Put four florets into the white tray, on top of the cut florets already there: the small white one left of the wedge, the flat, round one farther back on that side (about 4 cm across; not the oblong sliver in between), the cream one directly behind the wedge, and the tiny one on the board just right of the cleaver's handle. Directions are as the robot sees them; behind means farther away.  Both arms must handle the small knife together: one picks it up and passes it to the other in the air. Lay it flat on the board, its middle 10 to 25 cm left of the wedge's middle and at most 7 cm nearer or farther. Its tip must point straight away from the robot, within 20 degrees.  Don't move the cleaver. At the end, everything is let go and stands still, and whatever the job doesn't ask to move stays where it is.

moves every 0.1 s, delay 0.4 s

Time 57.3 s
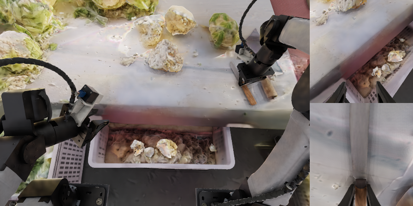C565 R585639334504600500597496523016 L464614294548564560581494441046

R500499500500500500494 L486475511513487499500
R500499500500500500494 L489480510510492500500
L492484509508494500500
L492485509507495500500
L494485508507495501500
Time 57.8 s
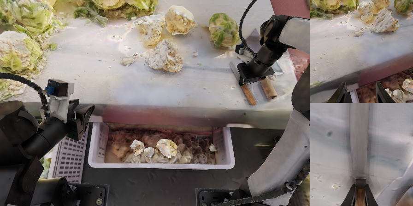C565 R585639334504600500597496523015 L456607299531549582594494468046

L493485508507495501500
L494486507507496501500
L496488505506497501500
L498492503504499501500
L499496502
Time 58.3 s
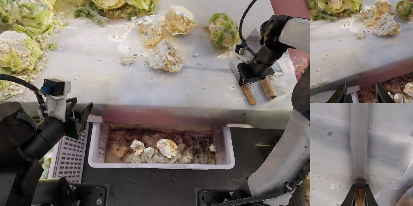C565 R585639334504600500597496523015 L455606300529547583595494471046

hold
hold
hold
hold
R499494498
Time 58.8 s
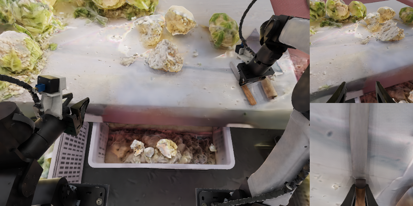C565 R585639334504600500597496523015 L454603301526543587596496473046

R499489495498500501490
R495478493498502501490
R492468492498503501490
R485454494499505501490
R480442495501507500490
R468436498504510500490
R459436498505512500490
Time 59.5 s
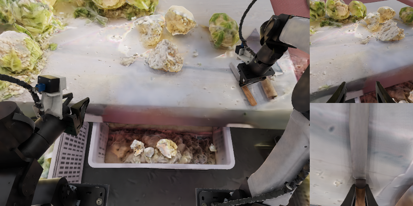C565 R584637332503600496597498522015 L454603301526543586596496473046

R449448498507515500490
R444459500508517500490
R436473498508519500490 L498499500500499500500
R431483495507521500490 L496499500500497500500
R429490491506522499490 L497499502500494500500
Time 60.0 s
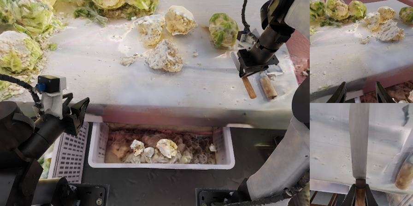C565 R573619333503600500599497513015 L454603301526543586596496473046

R430491492507523498490 L498500504500491500500
R433490493508523497490 L509500506500488500500
R435488493509523497490 L517500508501485499500
R437485493510523497490 L534494507504486497500
R436482496511522497490 L541488508507485495500
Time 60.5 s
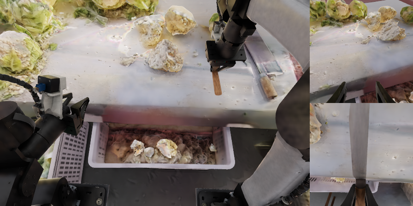C565 R544614331504600504600496496015 L454604301525544586596497473046

R443480500511519497490 L546482506508486493500
R450485501509515497490 L548474507510487490500
R467497502505511497490 L544470508510488489500
R479504504503507497490 L541473508508490490500
R493505505502505496490 L529486507504492494500
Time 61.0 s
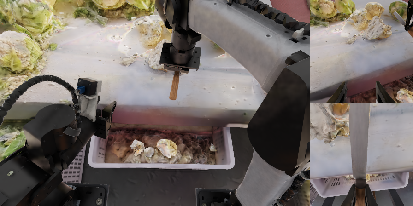C565 R513609326505599512598497478015 L477607299530547583594499467046

R499502506502504496490 L520498505501495498500
R502499506503503497490 L507500504501495499500
R502498505503502497490 L500497503502495498500
R502499505503501497490 L497492503503495497500
R502499505503501497490 L497491504503495497500
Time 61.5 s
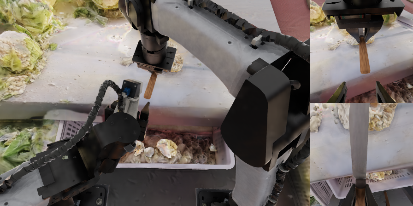C565 R503609326506599512596497471015 L496604299529545584595498468046

R501499505503501497490 L497492503502495497500
R500500503 L497492503502496497500
R500501502 L497493503502496498500
L497496502501498499500
L498497501
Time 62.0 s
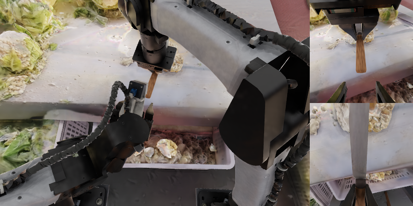C565 R504608327508599514595496469015 L497605299528546584595499469046

hold
hold
hold
hold
hold
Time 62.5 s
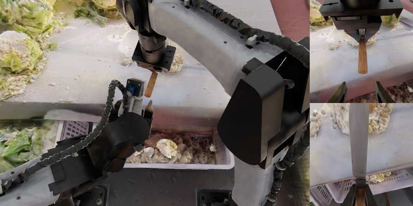C565 R504609327510598515595495469015 L496604300526544586596498472046

R499500501500499502490 L505502503500501499500
R498500501 L509503505501502499500
R498500501501499503490 L512503511501503498500
R497500500501499503490 L514503516501503497500
R499500498500499503490 L513502521502503497500
R500499496 L514501524503503497500
R500498496 L512504521502502499500
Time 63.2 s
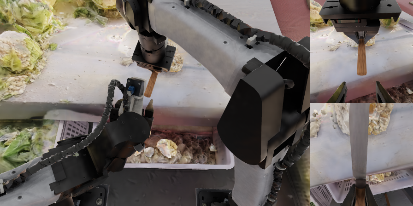C565 R503609328510598515595496469015 L497604301527543586596497471046

R500497496 L510506518
R500496497500499503490 L506509511500502502500
R500496497 L502512507498502503500
R500495497 L502509504498502503500
R500494497 L502507503499502502500
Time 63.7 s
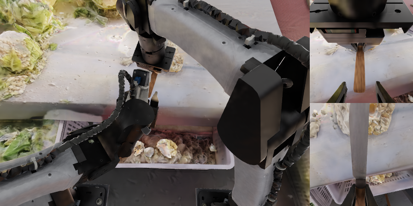C565 R503610328510598516595496469015 L500606309527542587596495473046

R500492498 L502505501
R500492499 L501506501
R499494500 L501506501499502502492
L501507501499502502492
L501506500499501502484
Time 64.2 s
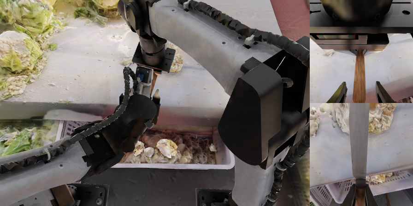C565 R503610327508599515595497470015 L501607310526542587596496473046

L500504500499501501484
L500502499499501501484
L500501499499501500484
L501501498500501500487
L501501499500500500487
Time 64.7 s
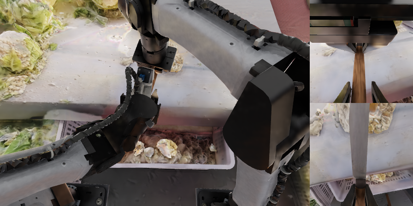C565 R503608327507599516595498470015 L501609311527543586596497472026

L500501499500500500492
L500501499500500500492
L500501499500500500492
hold
hold
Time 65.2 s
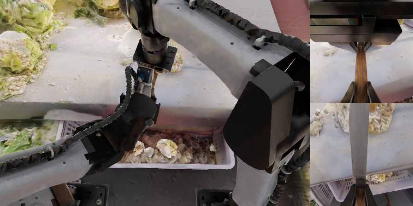C565 R504608327507599516595498470015 L500609311526543586596497472020

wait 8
R501502500499500499528
R502503499498500499528
R504500499498500498521
R506498497496499497500
R510484500498498498500
R513471504500497498500
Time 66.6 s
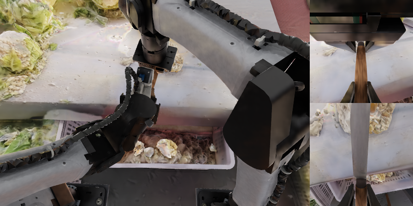C565 R503608327506598516595499470042 L500609311527543586596497472020

R524466507503496498500 L500499500
R532466508506495498500
R549481499505493495500 L500500501500501500490
R560486491506491494500 L500501502
R569485483507490494500 L494505507499500499490
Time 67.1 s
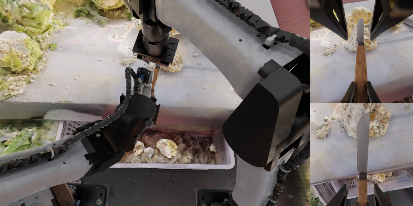C565 R504598330504598520595502470042 L501609311527544586596497472020

R571482482509489494500 L489509512498500499490
R570482483510489495500 L474516522497497500490
R569485482509489495500 L465520528497495500490
R562487483508490495500 L459523532497494500490
R553489484506491496500 L457523533497494500490
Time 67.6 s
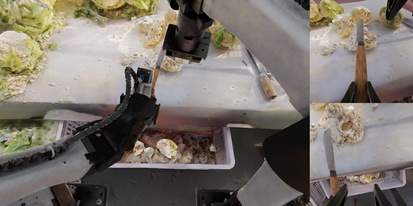C565 R527594325507597523597499475042 L499610312526544586596496472020

R536490486506493498500 L457521534498494499490
R525491488505496499500 L457519535498494499490
R511495492504496500500 L460517535500494499490
R503498496502496500500 L464514536501495499490
R499501497501496500500 L476507536504496498490
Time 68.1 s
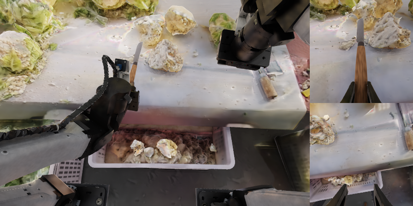C565 R554588318512594532597496477042 L480621325512551585599496488020

R499503498500497500500 L483503534506497498490
R499503498 L493503526506499499490
R499502498 L498505518504501499490
R499502498 L500506511502501500490
L500506507500501500490
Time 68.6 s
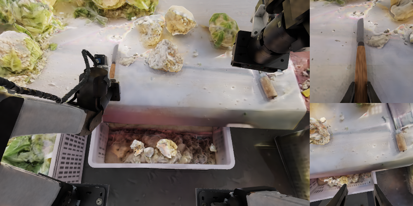C565 R556586316512593535598495479042 L463633336501557582600497501020

L500501507
L500500505
L500500504
L499500504
L499499504501501500519
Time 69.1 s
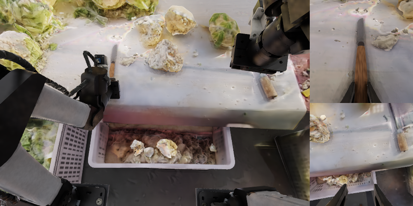C565 R556587316511593535598496481042 L463637338501557582600497501020

L499497504501501500519
L500493501500501500515
L500489497
L500483488496502501500
L500477479494503501500
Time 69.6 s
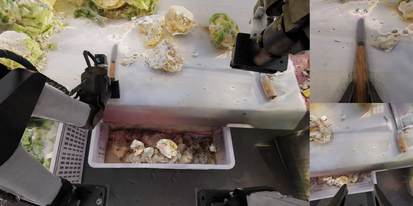C565 R556586316511593535598496481042 L462637338501556583600497501038

L496476463489506501500
L492484448483508502500
L485494432476509503500
L481500424472510503500
L481496430476509502500
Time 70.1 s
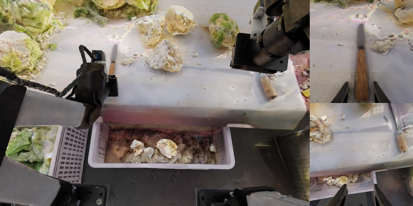C565 R556586316511593535598496481042 L462627336503556583600496499038

L484492437480509501500
L489484457489506500500
L492473476499503500500
L497479488
L499489493
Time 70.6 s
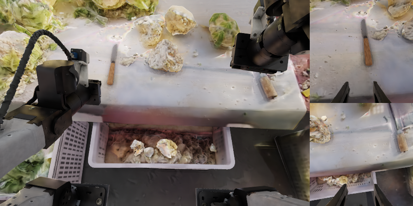C565 R556586316511593535598496481042 L454615318507568573600497493038

L501498494
L501500495
L501498497
L501497498
L501496498
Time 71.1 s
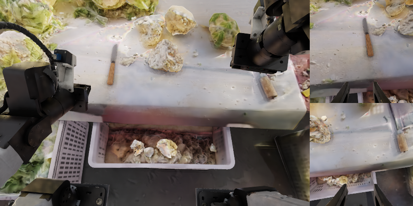C565 R556586316511593535598496481042 L452609313508568573600497491038

L501496499
L501497500
hold
hold
hold
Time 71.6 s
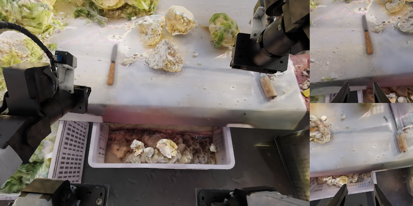C565 R556586316511593535598496481042 L452609312509569572599497491038

hold
hold
hold
hold
hold
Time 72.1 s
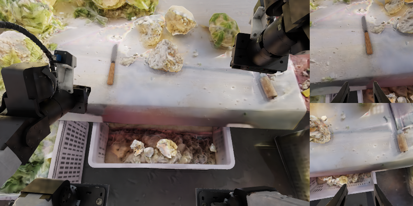C565 R556586316511593535598496481042 L452609312509568572599497490038

hold
hold
hold
hold
hold
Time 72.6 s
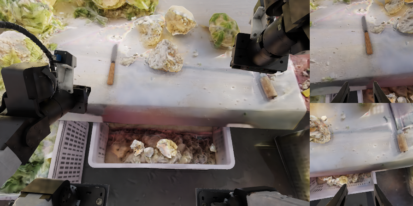C565 R556586316511593535598496481042 L452609312509568572599497490038

done
